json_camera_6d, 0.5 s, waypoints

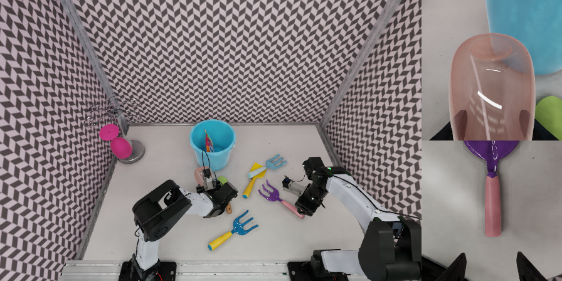R 373 266 821, 1 64 76, 67 -57 48, 57. L -21 203 941, -25 -28 93, 96 -22 19, 60. Camera 884, -1 -64 -77
{"right": {"position": [0.373, 0.266, 0.821], "rotation": [-0.742, -0.509, 0.436, 0.670, -0.570, 0.475], "gripper": 0.057}, "left": {"position": [-0.021, 0.203, 0.941], "rotation": [-0.154, -0.934, -0.323, 0.957, -0.222, 0.187], "gripper": 0.060}}

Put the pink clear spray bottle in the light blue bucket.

{"right": {"position": [0.373, 0.266, 0.821], "rotation": [-0.743, -0.508, 0.436, 0.669, -0.570, 0.476], "gripper": 0.058}, "left": {"position": [-0.028, 0.181, 0.874], "rotation": [-0.267, -0.927, -0.263, 0.940, -0.310, 0.140], "gripper": 0.020}}
